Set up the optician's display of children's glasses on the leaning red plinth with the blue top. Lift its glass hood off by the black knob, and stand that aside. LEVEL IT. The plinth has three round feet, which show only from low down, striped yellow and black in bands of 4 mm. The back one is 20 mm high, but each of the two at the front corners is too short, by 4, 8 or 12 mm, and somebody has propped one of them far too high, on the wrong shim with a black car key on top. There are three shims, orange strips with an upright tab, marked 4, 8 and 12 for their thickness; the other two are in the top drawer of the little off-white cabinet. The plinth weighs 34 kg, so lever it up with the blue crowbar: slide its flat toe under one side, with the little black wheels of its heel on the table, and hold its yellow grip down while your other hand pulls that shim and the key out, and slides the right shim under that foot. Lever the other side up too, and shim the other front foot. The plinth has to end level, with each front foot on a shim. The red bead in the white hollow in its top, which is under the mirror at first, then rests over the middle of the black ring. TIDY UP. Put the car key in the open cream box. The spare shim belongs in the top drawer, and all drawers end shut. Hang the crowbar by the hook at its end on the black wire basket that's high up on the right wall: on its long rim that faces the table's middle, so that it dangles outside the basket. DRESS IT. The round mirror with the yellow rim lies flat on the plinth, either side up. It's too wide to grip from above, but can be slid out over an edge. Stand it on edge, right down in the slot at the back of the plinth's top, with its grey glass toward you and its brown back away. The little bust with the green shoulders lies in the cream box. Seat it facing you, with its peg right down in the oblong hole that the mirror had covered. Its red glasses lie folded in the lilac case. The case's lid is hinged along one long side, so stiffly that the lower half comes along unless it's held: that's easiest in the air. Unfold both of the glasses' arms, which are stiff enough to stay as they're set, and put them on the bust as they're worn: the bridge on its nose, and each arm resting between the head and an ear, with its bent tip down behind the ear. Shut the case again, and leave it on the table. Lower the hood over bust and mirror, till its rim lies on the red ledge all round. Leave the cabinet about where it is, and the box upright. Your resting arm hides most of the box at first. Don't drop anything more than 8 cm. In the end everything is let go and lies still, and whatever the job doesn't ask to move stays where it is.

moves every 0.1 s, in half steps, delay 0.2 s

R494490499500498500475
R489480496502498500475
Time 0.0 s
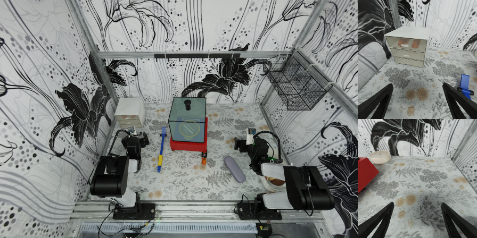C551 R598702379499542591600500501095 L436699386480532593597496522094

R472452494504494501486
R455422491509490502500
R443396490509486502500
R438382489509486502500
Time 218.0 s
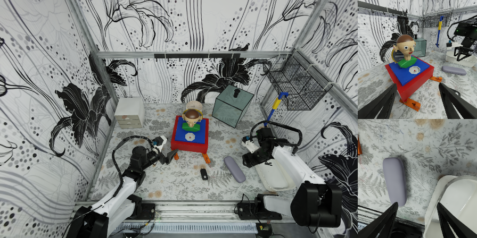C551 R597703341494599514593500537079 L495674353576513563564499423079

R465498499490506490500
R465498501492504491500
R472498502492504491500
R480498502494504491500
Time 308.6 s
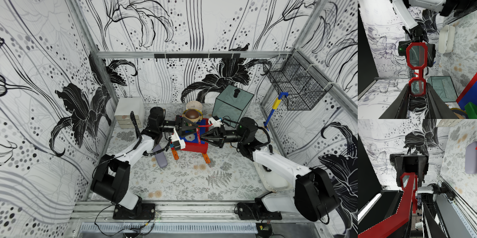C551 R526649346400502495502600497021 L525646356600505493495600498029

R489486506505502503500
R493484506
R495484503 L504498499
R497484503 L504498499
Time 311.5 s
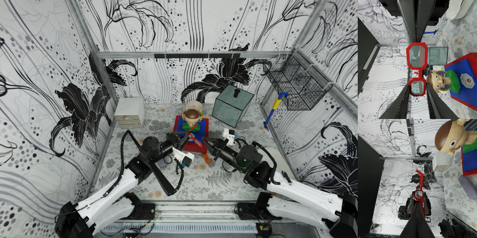C551 R528644343424498565497600500000 L515645349580505560496600496029

R513526505496504493500 L484498510502492498490
R511524502497502495500 L485498507501496496490
R508520500 L490494502
R504516501 L494492501
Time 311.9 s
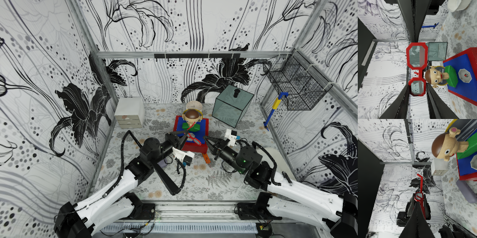C551 R530645344428499569498600499000 L513646350576507565496600495029

R500508502 L498488498
L500490500
L500494498
hold
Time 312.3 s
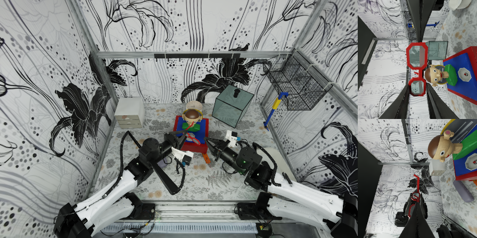C551 R531647344429501570499600498000 L512646351575506566497600494029

hold
hold
hold
hold
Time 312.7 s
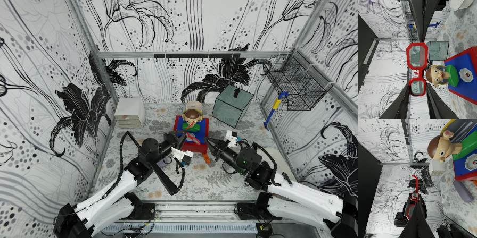C551 R531647344429501570499600498000 L512646351575505566498600495029

hold
R500498500500496500518 L502500502500502502490
R500498500500492500518 L505500503500506502490
R502498500502480500514 L511500506500516502490
R502498498502468500500 L521500510500526502490
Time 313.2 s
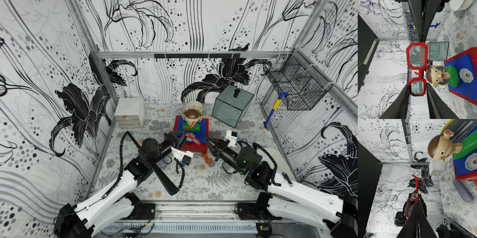C551 R531647344428501569500600498010 L512646350576505565498600495029

R502498491502456500500 L529498510502538502490
R496496482504444499500 L536486507504548499490
R489496476504436499500 L541474499508554498490
R482494473504430499500 L544470495510558498490
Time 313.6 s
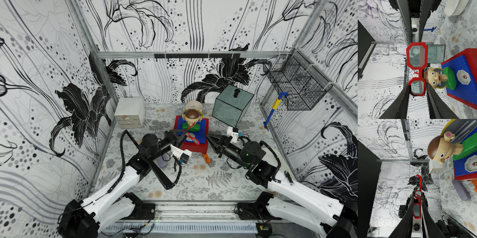C551 R534648348421502562500600497017 L513649354581508558496600492029

R474484473506428501500 L543472493510560498490
R470468474509428504500 L541478493510560498490
R473456471514446507500 L530482489508544498490
R478454472514450507500 L526484488508542498490
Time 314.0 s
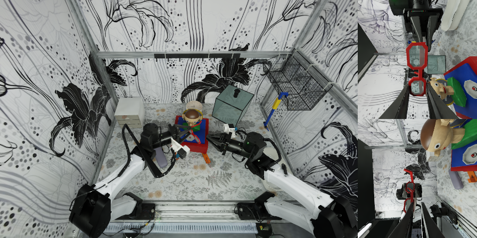C551 R534653349408506539503600492017 L518648356593507536495600493029

R483458477514454507500 L522484489508538500490
R484462491511458506500 L522488499506536501490
R484470493509460504500 L521494502504534501490
R486472491509460504500 L520498500504534501490
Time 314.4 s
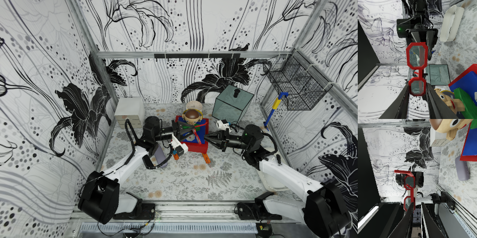C551 R531650348401503516503600495017 L521646356598505518496600496029

R488470492509466504500 L517498503504530501490
R492474491509476504500 L513498501502524502490
R496474491507486505500 L510498500502518502490
R498476492507492505500 L508498500502512502490
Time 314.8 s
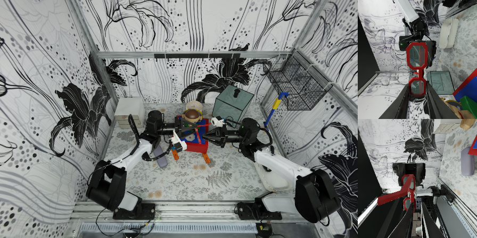C551 R529650348400502499502600496017 L524646357600505503495600497029

R498478498505496503500 L507500503502508502490
R498480502 L505502505
R499484504 L504504507
R498492502 L504504509
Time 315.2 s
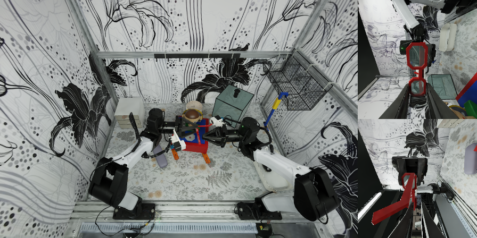C551 R529649346400501495501600498017 L524645356600505497495600499029

L504504509
L504504507
L501504504
L500504502
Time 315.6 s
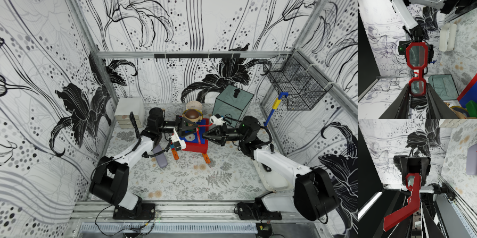C551 R529647347400500494500600499017 L525645356600505496495600500029

L500504502
hold
hold
hold
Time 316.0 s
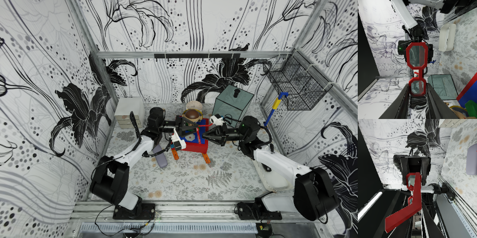C551 R529647347400500494500600499017 L525645356600505496495600500029

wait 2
R492502502500502500500
R487504505500504500500
R485504507
R483502506500506502500
R481500506502506502500
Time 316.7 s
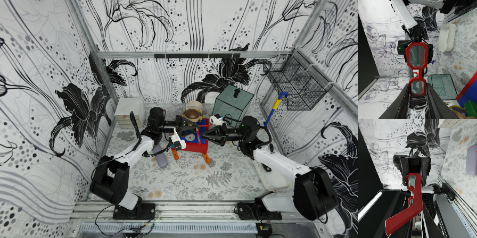C551 R528647347400501495501600498017 L525646357600505496494600499029

R480498504502506502500
R482498504
R489496504
R493496504
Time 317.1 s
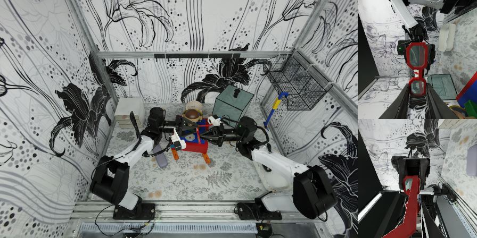C551 R526648347400501496501600498017 L525646357600505496494600499029

R495494503
R495494503
R496494501
R496496501
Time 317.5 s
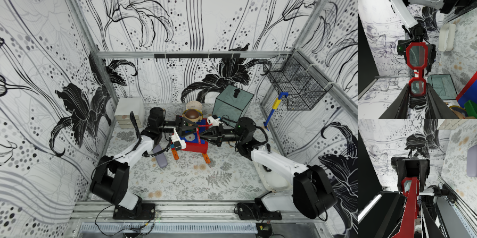C551 R525648347400501497501600498017 L525646357600505496494600499029

R496496501
hold
hold
hold
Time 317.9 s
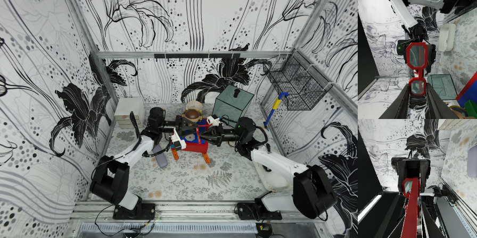C551 R525648348400500497501600498017 L525646357600505496494600499029

hold
hold
R500500500502498500482
R500502500502498500482
R500502500502498500494
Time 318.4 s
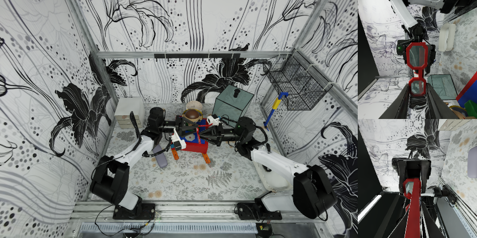C551 R524647348400500498500600498017 L525646357600505496495600499029

hold
hold
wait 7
R502502500500502500496 L500502498498498500490
R502502500498504500496 L498502498
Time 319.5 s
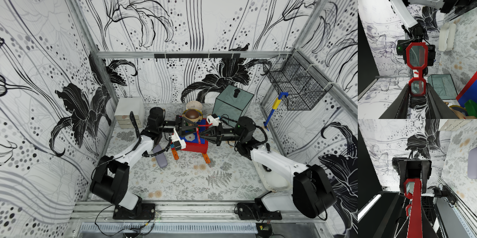C551 R524647348400500498500600500006 L525646357600505496495600500029

R504502499498510500496 L494504499498492500490
R506502499498514500496 L489504498498488500490
R510502498498522500496 L485504495498480500490
R512500497498528500496 L480502494498472500490
R516498497498538500496 L476500493498464500490
R518498498498544500496 L472500494498458500490
R520500500497550503496 L468502495496452499490
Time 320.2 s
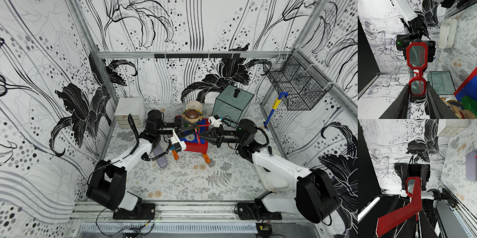C551 R525647348400500504500600500006 L523646356600505503495600499029

R523502503497556503496 L467504499496446499490
R526504509497560503496 L465506501496440499490
R527502511495562503496 L465504501496438499490
R521504514494548501496 L473506508494452499490
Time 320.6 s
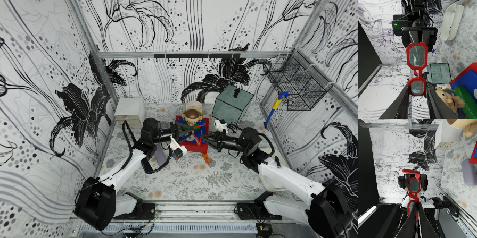C551 R527647345404500526500600501006 L519645353597505525495600499029

R521508514494544501496 L477508509494456499490
R519512512492542502496 L481512508494460499490
R517514504492536502496 L482514502494464499490
R515512501494534501496 L483514497494466499490
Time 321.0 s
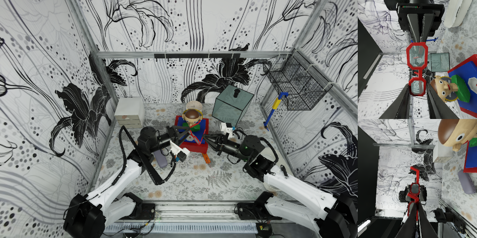C551 R529645346412499548499600502006 L515644353589504546496600499029

R515514501494532499496 L485514497494468499490
R512514499494524499496 L487516499494476499490
R509516496494520499496 L489516496494480501490
R509516496494518499496 L491516496494482501490
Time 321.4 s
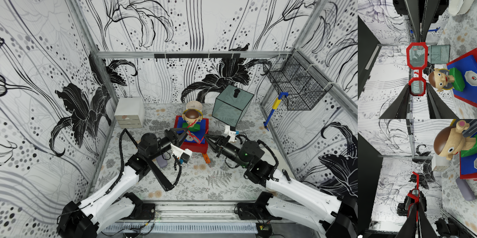C551 R530645346421498561499600502006 L513644352580504560497600498029

R509516494494516499496 L493516495494484501490
R507518494494512499496 L493518495494488501490
R505518495494508499496 L495518497494492501490
R505518495494504499496 L498518498494494501490
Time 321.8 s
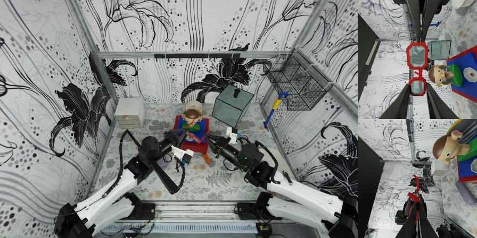C551 R531645346427498568499600502006 L512643351575504566497600498029

R503518495 L497518497494498501490
R503518493 L499518496
R503516493 L499516496
R503512495 L500512498
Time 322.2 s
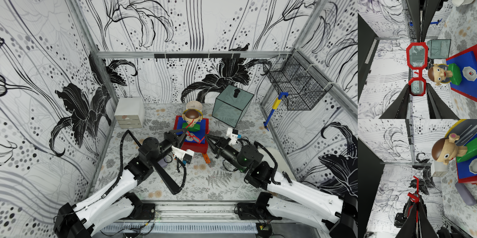C551 R531645346428499570499600501006 L512644351573504568497600497029

R502506498 L498508500
R500504500 L496504501
L496502501
hold
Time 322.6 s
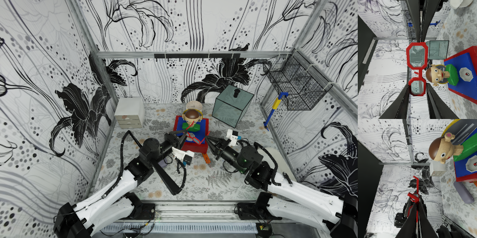C551 R532647345428500570499600499006 L512646351574506567497600495029

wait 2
R502500502502500500518
R502500502502500500518
R500500502502500500514
R500490500 L500496500
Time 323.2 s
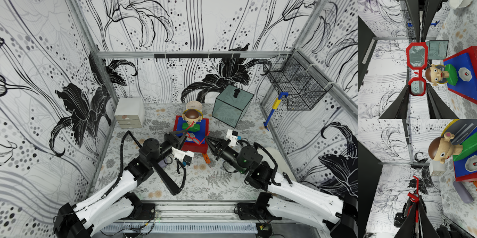C551 R532648345428501570501600499014 L512646350574506567497600494029

R500488500 L500494500
R500488500 L500494500
R512488489 L502494500
R524488477 L502494500
R547494461502498502528 L502494500
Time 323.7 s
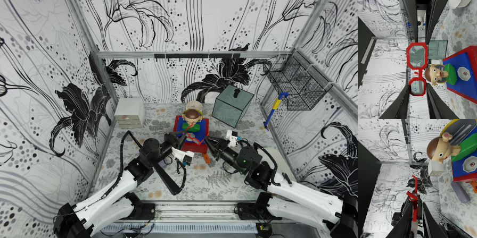C551 R532648345428502569502600500021 L512646351574507567496600494029

R561510452503498495528 L500494500
R548534484516490478516 L502494500
R528552518529484461500 L500496500
R508564547538480449500 L502496502498498492490
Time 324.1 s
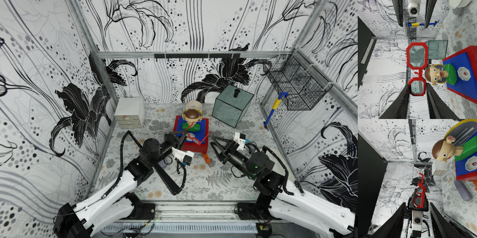C551 R538644339427496569498600504048 L512646351574507567496600494029

R492562541544468448500 L502500502493496487490
R488540531553460452500 L505504505479492470490
R489522527560458454500 L508508509466488454490
R491514526564456456500 L511510512454484436490
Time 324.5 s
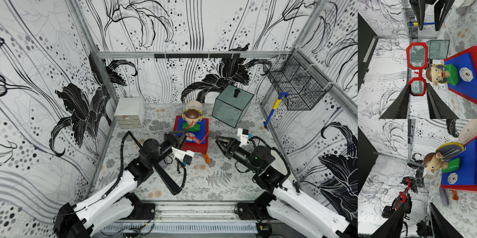C551 R545655348425504566521596518050 L512646351573504568500600494029

R492510528566458455500 L512510516445480424490
R495500532570458456500 L508506519439476415490
R495490536573458458500 L505500522438474409490
R498496539573460458500 L501498522437472407490
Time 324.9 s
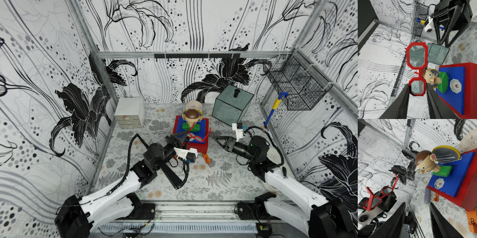C551 R546665355417512555536586536050 L514648351570501571521595477029

R501508541568462457500 L501502522437472405490
R501520541564464456500 L501506522435472406490
R503528542560464454500 L499508523435470406490
R508534545557466453500 L501502522438472403490
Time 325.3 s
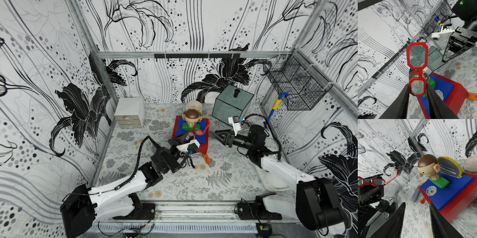C551 R547666364411516542543557570050 L517650353560497580562564455029

R510540545555468453500 L502494520442472400490
R510542539550470457500 L502492520449474396490
R509544533545472460500 L504496520455476393490
R507536521532478469500 L506498519462476391490
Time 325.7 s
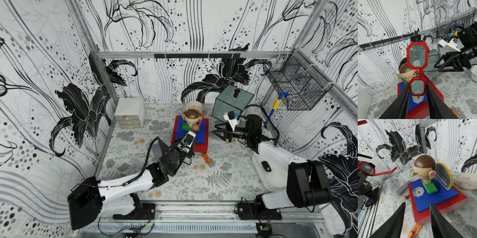C551 R548669372410523536541528586050 L519652355550500587584523451029

R505528513522482477500 L508498517468478390490
R505520503509488486500 L507492515474478387490
R504514501502494491500 L507486515477478384490
R504510499 L507486515477476384490
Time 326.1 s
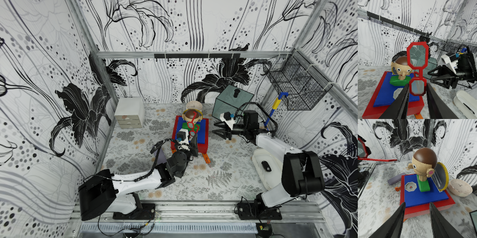C551 R549674377411532531534502594050 L520655357539497592588473462029

R502506502 L507488513478476386490
R502504502 L507494513478478386490
R501504504 L507502513476478389490
R501502504 L507510515475478393490
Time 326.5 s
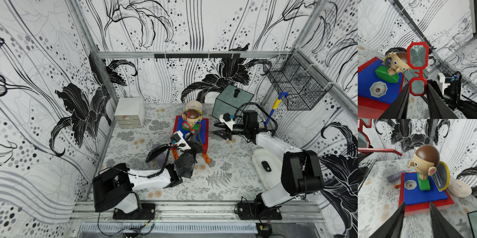C551 R549675377411534530531498595050 L522654360523491597559423478029

R501502504 L509516512473478395490
L509524523480484427490
L507534533485488458490
L507540543490494484490
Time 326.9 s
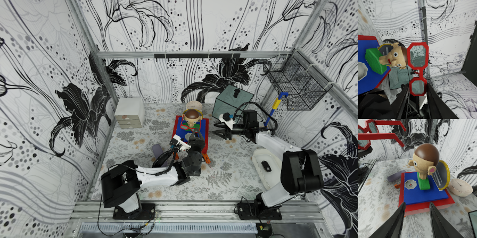C551 R550676378411535529531500595050 L523653362509491599511401491029

L506536548493496497490
L509526549
L516520546
L520516545
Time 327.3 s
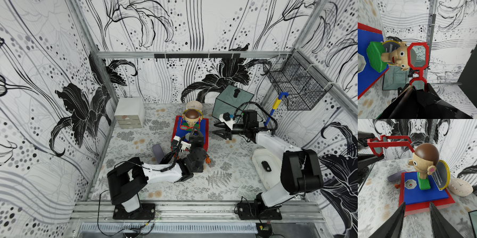C551 R550676378411535529531500595050 L522657367503495600497400495029

L519518543
L517516531497504503490
L516512519497504503490
L514508509498504502490
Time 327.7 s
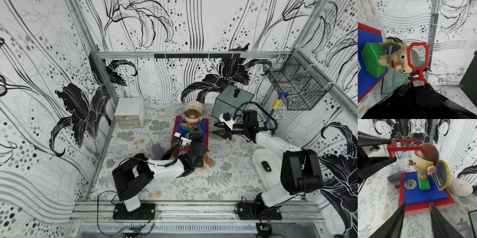C551 R550676378411535529531500595050 L523659373502495600497400495029

L514508507497504505490
L512510508497504507490
L512512508497502507490
L509512506497502507490
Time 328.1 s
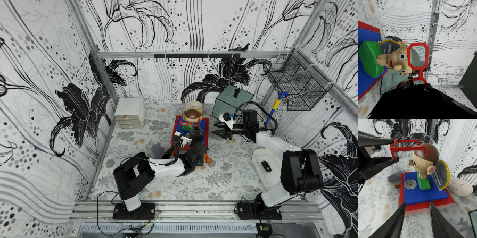C551 R550676378411535529531500595050 L524658374503494600496400495029

L505510505497500507490
L500506502
hold
hold
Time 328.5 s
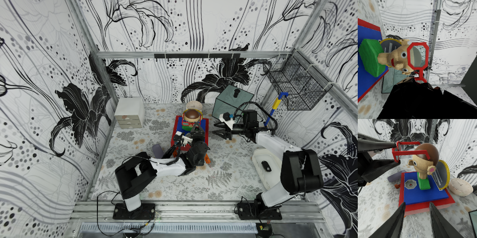C551 R550676378411535529531500595050 L525660375504496600497400496029

hold
hold
hold
L500502510
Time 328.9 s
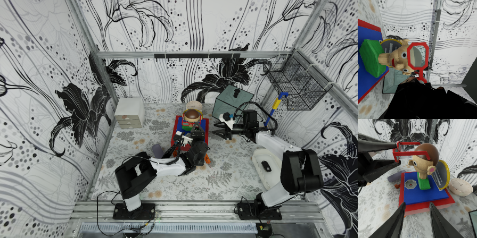C551 R550676378411535529531500595050 L525660375504496600498400496029

L502504518502502500490
L503506526
L506504527505504497490
L507498525507506496490
